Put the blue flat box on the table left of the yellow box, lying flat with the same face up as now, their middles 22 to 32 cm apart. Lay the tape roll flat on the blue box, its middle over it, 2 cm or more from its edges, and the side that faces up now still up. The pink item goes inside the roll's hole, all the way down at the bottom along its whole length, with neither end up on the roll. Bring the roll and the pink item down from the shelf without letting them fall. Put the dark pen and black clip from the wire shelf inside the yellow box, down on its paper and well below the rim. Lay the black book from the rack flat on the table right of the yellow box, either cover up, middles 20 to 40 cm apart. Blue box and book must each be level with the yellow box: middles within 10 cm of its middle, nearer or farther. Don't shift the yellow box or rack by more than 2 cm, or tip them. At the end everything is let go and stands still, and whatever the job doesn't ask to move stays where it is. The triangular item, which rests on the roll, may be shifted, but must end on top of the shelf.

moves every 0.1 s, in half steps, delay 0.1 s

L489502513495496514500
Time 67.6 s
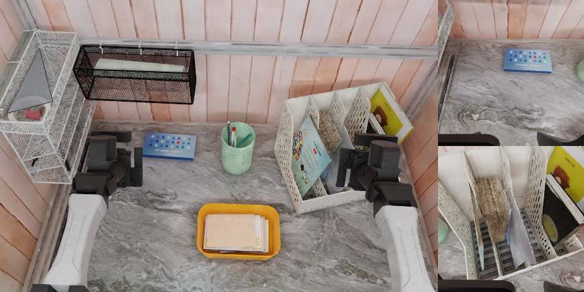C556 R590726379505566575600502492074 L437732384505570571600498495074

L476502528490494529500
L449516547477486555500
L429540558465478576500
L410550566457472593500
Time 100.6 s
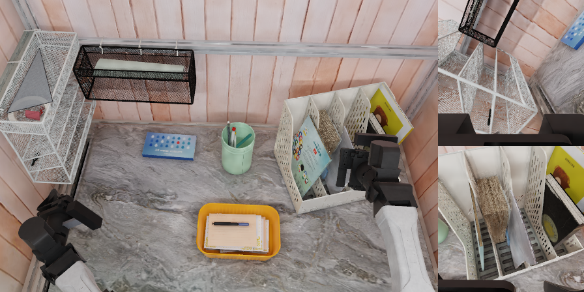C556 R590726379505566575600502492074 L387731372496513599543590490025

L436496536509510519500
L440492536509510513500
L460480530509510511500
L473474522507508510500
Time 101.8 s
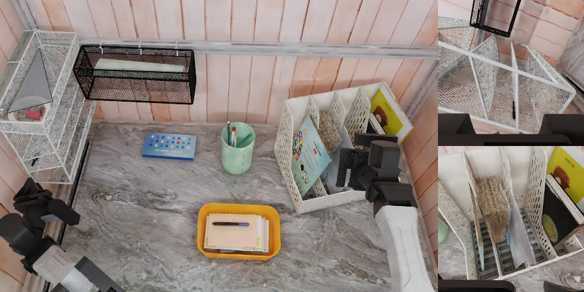C556 R590726379505566575600502492074 L374729378499505600531595496025

hold
hold
hold
hold
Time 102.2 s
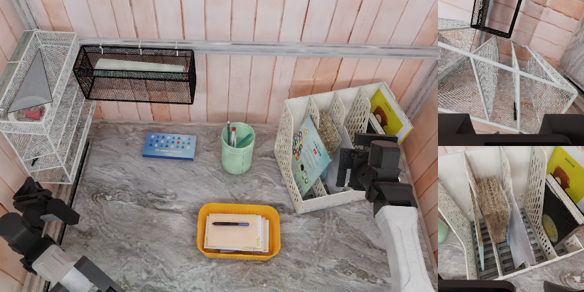C556 R590726379505566575600502492074 L374728378499505600531595496025

hold
L496506508498496500500
L495510516498492500500
L488520527496488504500
L484528535494486506500
L480528537494484506500
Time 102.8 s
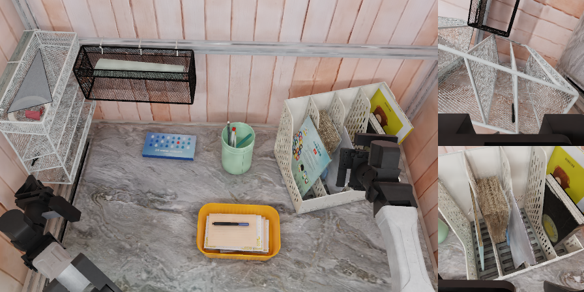C556 R590726379505566575600502492074 L373732383497507600530595495025

L480520537496484506500
L484508537498488502500
L488504537500490498500
L490502537500492498500
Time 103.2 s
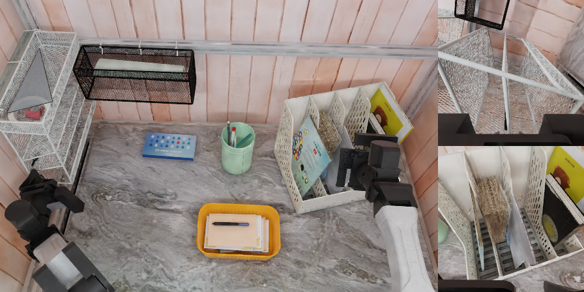C556 R590726379505566575600502492074 L372733389494507600529596495025

L494504538500494498500
L494504538498494498500
L496504540498494496500
L496504538500494496500
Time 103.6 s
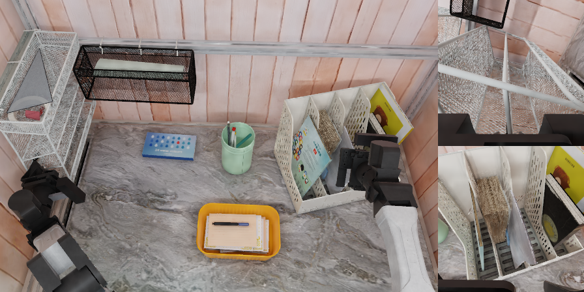C556 R590726379505566575600502492074 L371732396493507600528596495025

L496508538498494496500
L494508526498496498500
L491504519498498502500
L494504508
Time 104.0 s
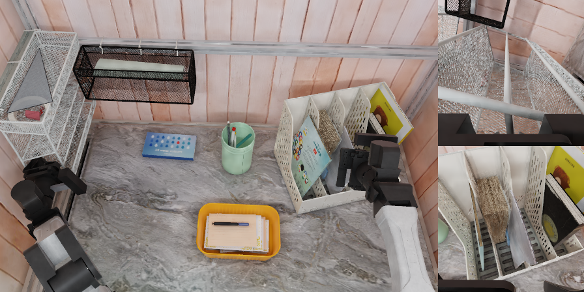C556 R590726379505566575600502492074 L370733401493507599528596495025

L498506504
L500506502
L500506502
L500506502
L500506502
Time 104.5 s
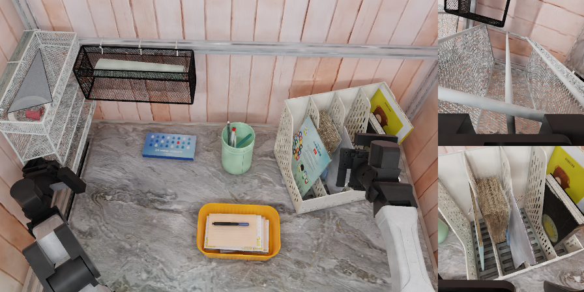C556 R590726379505566575600502492074 L370733401493507599528596495025

L500506502
L500504500
hold
hold
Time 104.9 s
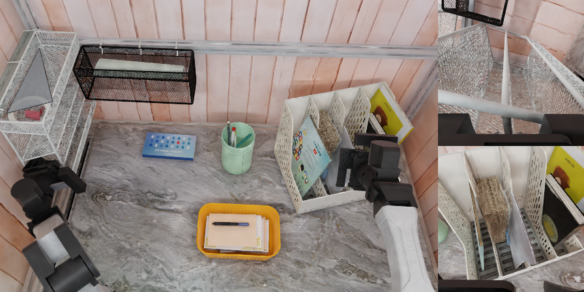C556 R590726379505566575600502492074 L370733401492508599527596495025

L502502500500500498495
L502502500500500498495
L502500500500500498495
L502502500500500498495
L500500500500500498495
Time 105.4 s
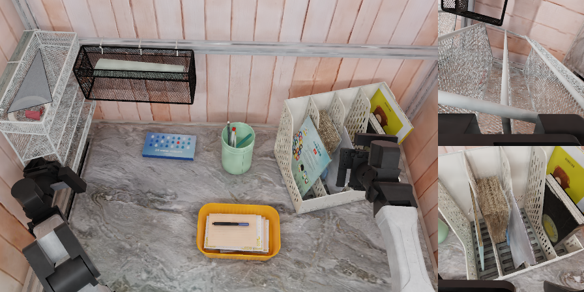C556 R590726379505566575600502492074 L370733401492508599528596494013

L500498500500500500495
L500498500500500500495
L500496500502500500495
L500496500502500500495
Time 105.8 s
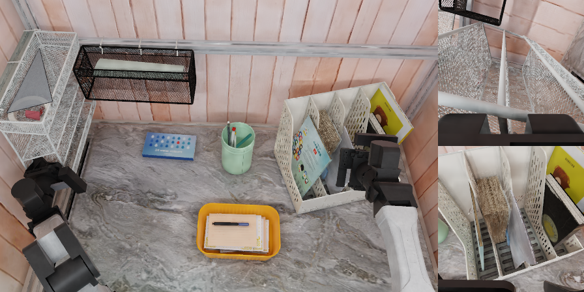C556 R590726379505566575600502492074 L370734401492509599528596494008

L500496500502500500495
L500496500502500502495
L500496500502500502507
hold
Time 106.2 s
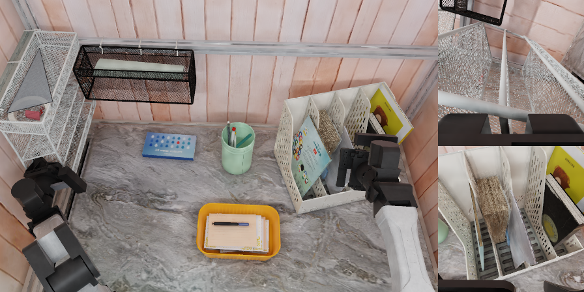C556 R590726379505566575600502492074 L370734401492509599529596494008

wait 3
L501500490
L503504482500502502500
L502504470
L506504462
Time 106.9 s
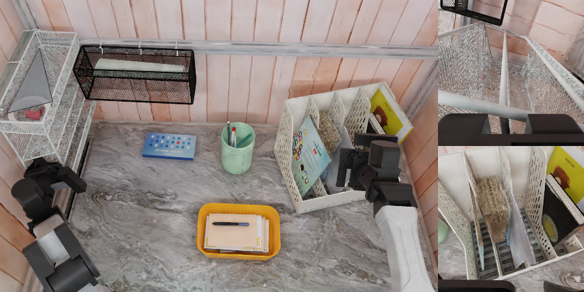C556 R590726379505566575600502492074 L370734401492508599529596494008

L505506452
L505506442
L502506438
L502506438
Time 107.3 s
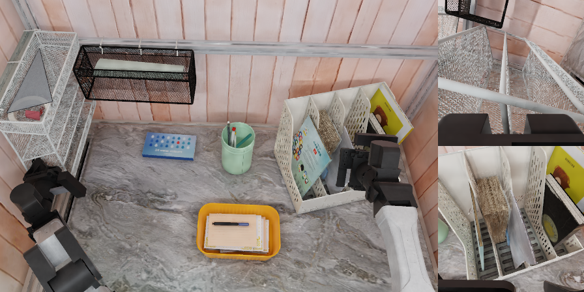C556 R590726379505566575600502492074 L371734397494507600528596495007

L500508436
L500510434
L504510432498498496500
L510508429500502494507
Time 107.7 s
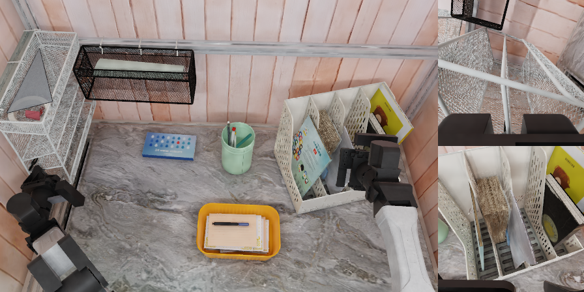C556 R590726379505566575600502492074 L371734390494507600529596495005

L518506433502506494500
L530508438502512492507
L529510454502514492500
L526508466500512494500
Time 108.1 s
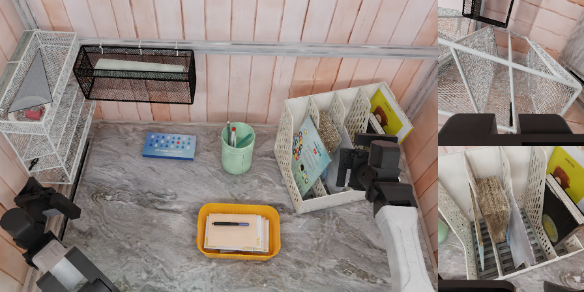C556 R590726379505566575600502492074 L371731381494505600529596497000

L521512479500510494500
L519514485498508494500
L515520487498504492500
L513520487498504494500
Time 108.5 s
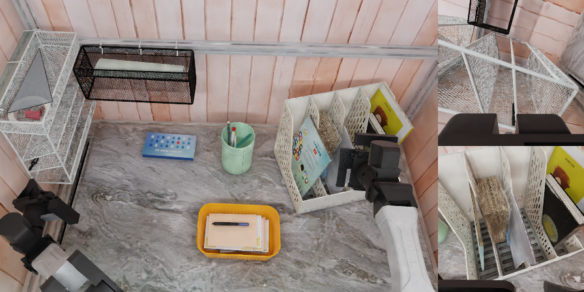C556 R590726379505566575600502492074 L372730380498504600528596497000

L511520487498502494500
L511520487498502494500
L509514489
L506504494
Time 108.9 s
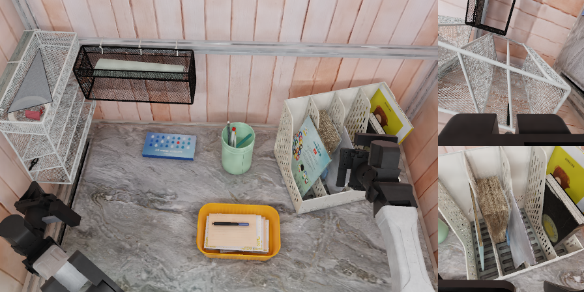C556 R590726379505566575600502492074 L374732378499505600531595496000

L504500496
hold
L500504498
hold
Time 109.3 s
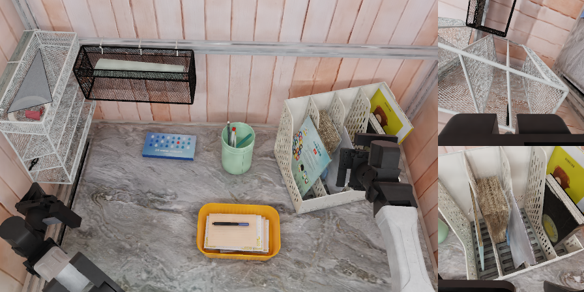C556 R590726379505566575600502492074 L374732378499504600531595496000

hold
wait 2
L494484504502500502525
L489466509504500506525
L485470515502498504512
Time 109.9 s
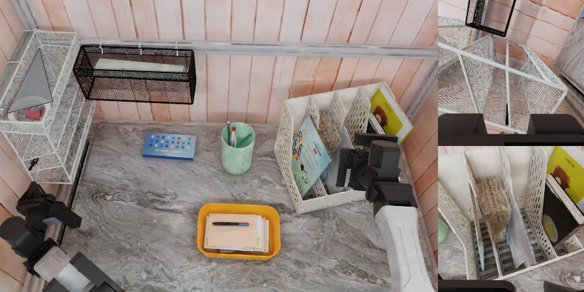C556 R590726379505566575600502492074 L374733378499505600531595496028

L483474521502498504500
L481476523500494508500
L481482523499490510500
L478488537495478512500
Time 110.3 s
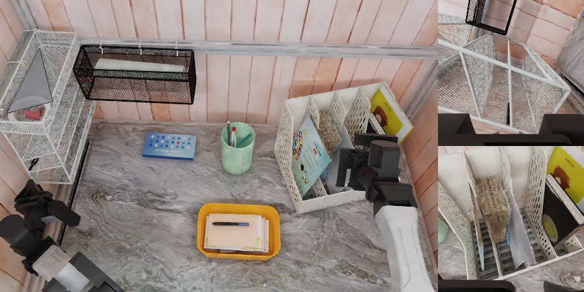C556 R590726379505566575600502492074 L373732379498506600532594495025

L473490548493468514500
L467486552495468516500
L459484549497470514500
L461482546499476510500
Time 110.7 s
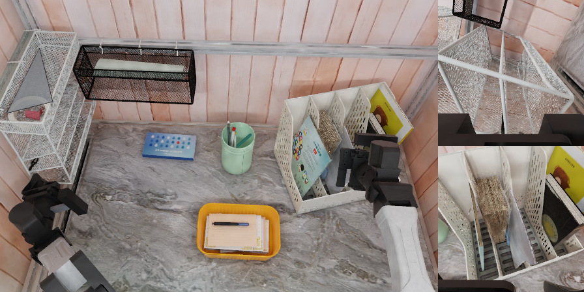C556 R590726379505566575600502492074 L373735386488511599530595493025

L469478548502484506500
L475476552504490506500
L479476553504492506500
L483478553504494506500
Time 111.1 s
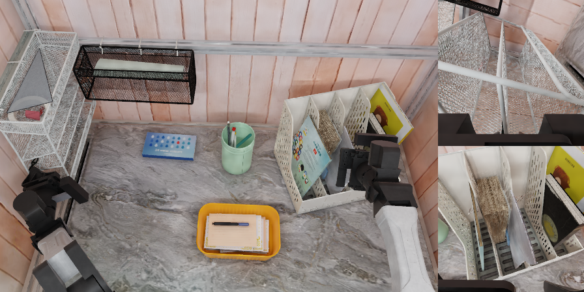C556 R590726379505566575600502492074 L370735392482512598529595493025

L485478553504496506500
L490486537502498504500
L493494522500500502500
L495492516
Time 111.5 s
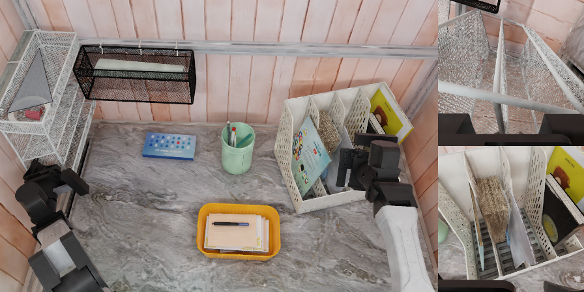C556 R590726379505566575600502492074 L369735396482513598529595493025

L497490516
L495490516
L495490516
L495490516
L495490516
L497490514
L499490510
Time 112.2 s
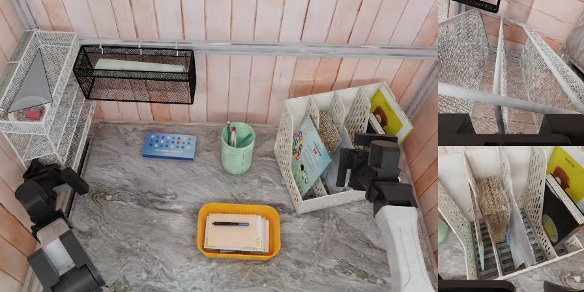C556 R590726379505566575600502492074 L369735397482512598529595493025

L498494506
hold
hold
hold
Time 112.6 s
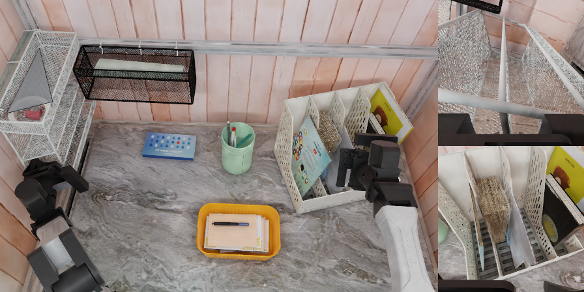C556 R590726379505566575600502492074 L369734398482512598529596494025

L500498500502500500495
L500498500502500500495
L500498500500500500495
L502500500500500500495
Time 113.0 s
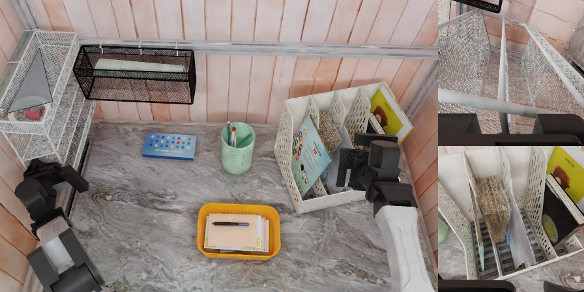C556 R590726379505566575600502492074 L369734398482512598529596494018

L500498500500500500495
L500500500500500500495
L500500500500500500495
L500498498500500500495
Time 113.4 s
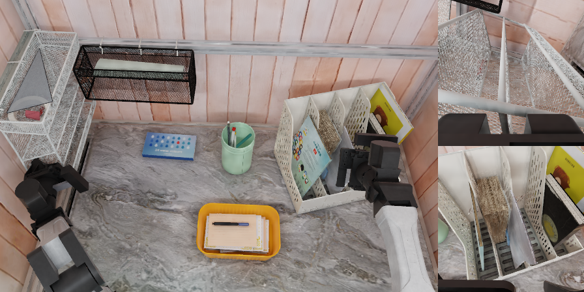C556 R590726379505566575600502492074 L369734398482512598529596494008

L500500498500500500495
L500500498500500500495
L500500498500500500507
hold
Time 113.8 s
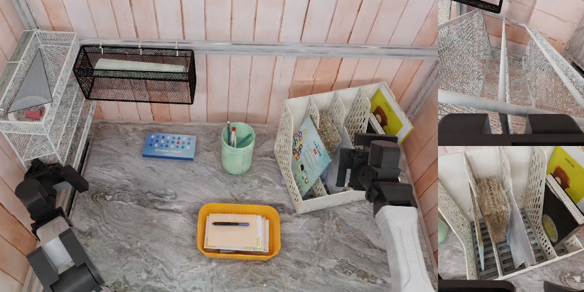C556 R590726379505566575600502492074 L369734398482512598529596494008

hold
hold
L502496498502500496500
L502492496504498494500
L500484496505498490500
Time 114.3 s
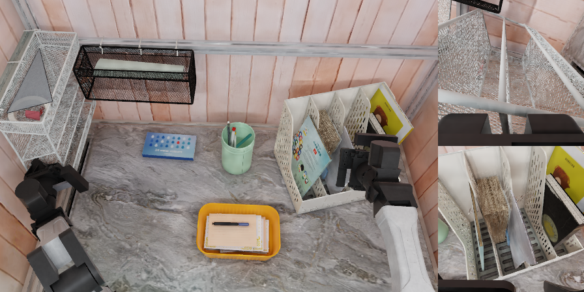C556 R590726379505566575600502492074 L369734398482512598529595494008

L498476496507500486500
L503492490505500484500
L509510483501500482500
L511508477501500486500
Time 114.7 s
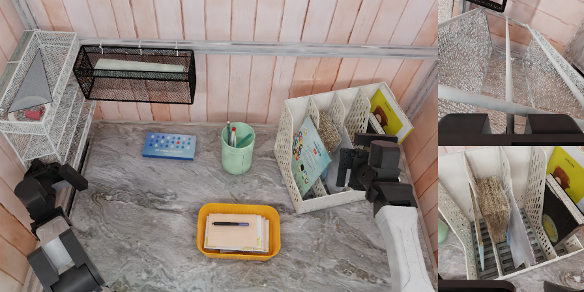C556 R590726379505566575600502492074 L369734398482512598534594495008

L512508471501500488500
L514508463499500490500
L513506455500502494500
L513508449
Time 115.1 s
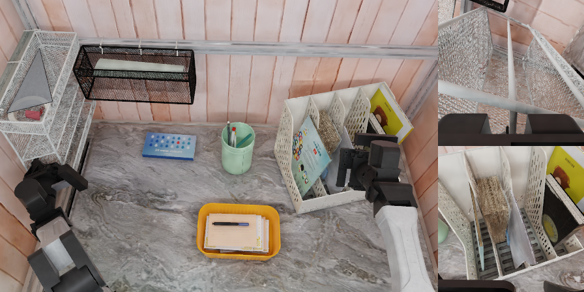C556 R590726379505566575600502492074 L369734396481512598535594495008

L511510447500502494500
L511510443500502494500
L508510439
L512510433502508498500
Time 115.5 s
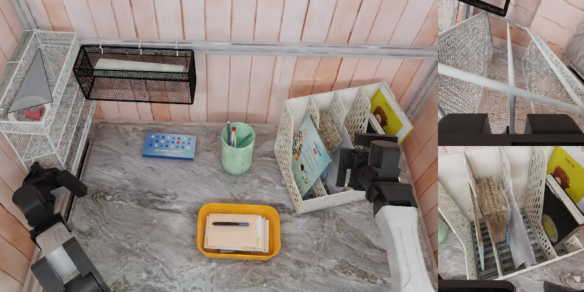C556 R590726379505566575600502492074 L370733392484512598535594495008

L516510431504514500500
L522508431506520504500
L532510436506526506496
L538510458504528504495
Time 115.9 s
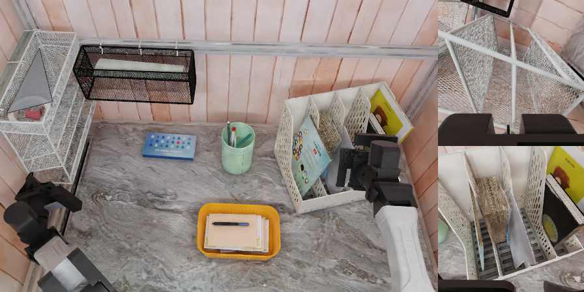C556 R590726379505566575600502492074 L370732380489507599533594497003

L534508472504526504500
L529504486502520502500
L525512488500512500500
L519516491498508498507
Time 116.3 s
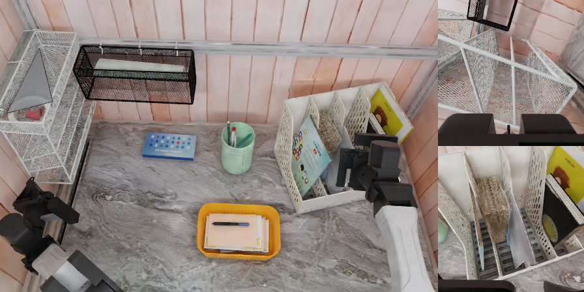C556 R590726379505566575600502492074 L372731379497504600531595497003

L515516489
L513516489
L511516487
L509512489
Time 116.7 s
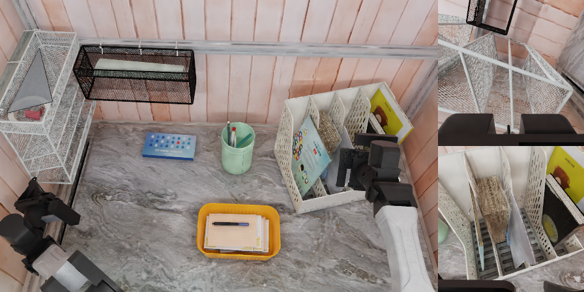C556 R590726379505566575600502492074 L373732379499505600531595496003

L506506494
L502502498
hold
hold
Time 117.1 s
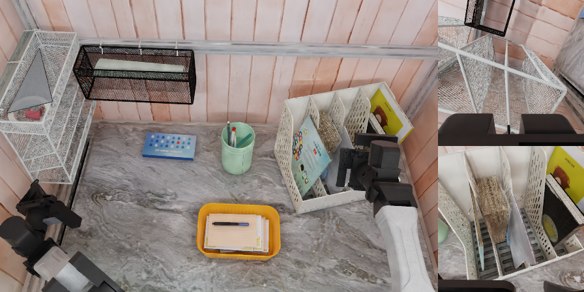C556 R590726379505566575600502492074 L374733378499506600532594495003

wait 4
L514504497496498492490
L528506494493498484497
L553482487491500481497
L573464482486500475497
L591458477484502471497
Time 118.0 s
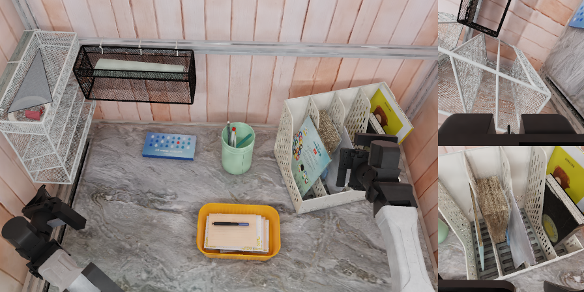C556 R590726379505566575600502492074 L386737373502518598548586483003

L595450474484502469497
L595450478484502471497
L599454484484504471497
L607468514481518479497
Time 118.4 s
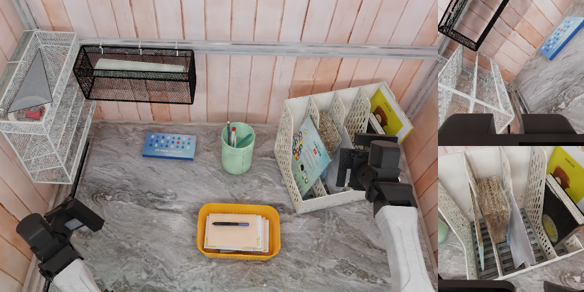C556 R590726379505566575600502492074 L403736368512530595561573469003

L613480539477530487497
L626488563478546503497
L635494572481558515497
L646496567485562523497
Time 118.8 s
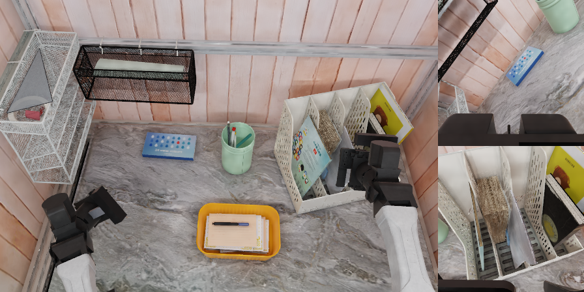C556 R590726379505566575600502492074 L428737375540543581551563441003

L654498561492564527497
L661502542496564528497
L664506530498564528497
L665510512502562528497
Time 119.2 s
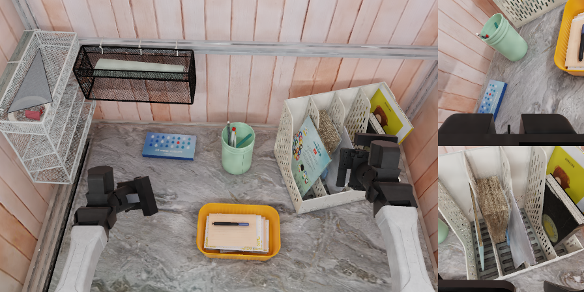C556 R590726379505566575600502492074 L456742380563556554515560421003

L667510504504562528497
L665516484506560528497
L665518474508560526497
L660524456509558523497
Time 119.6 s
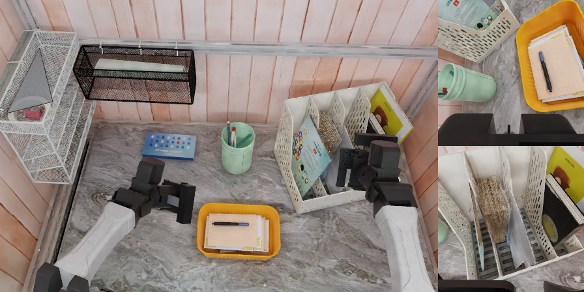C556 R590726379505566575600502492074 L488748373571567523472557423003

L657526446511558523497
L647532439511554521497
L637536438513550519497
L595566450509538517497
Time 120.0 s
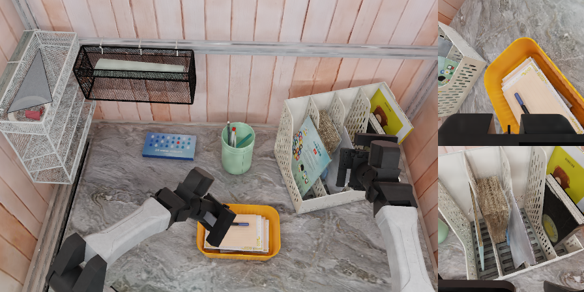C556 R590726379505566575600502492074 L508755362567574503445553436003

L560592460507526516497
L527598484505512510497
L505608488501506510497
L498592494501502510497
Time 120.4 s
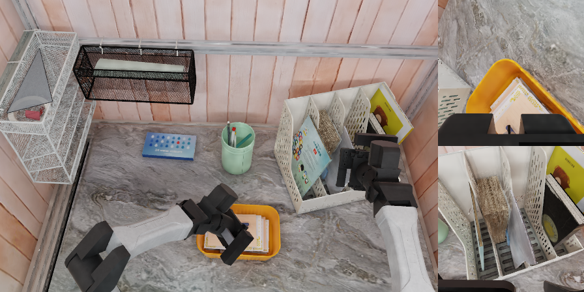C556 R590726379505566575600502492074 L516767358565576498437553444003

L500574496500502508497
L502542500500500502497
L504522502500500498497
L504514502
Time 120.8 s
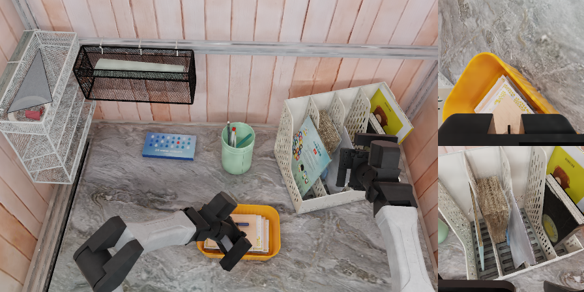C556 R590726379505566575600502492074 L515774358565576498436553444003

L504512498
L504512498
L504510498
L506510498
L506510498
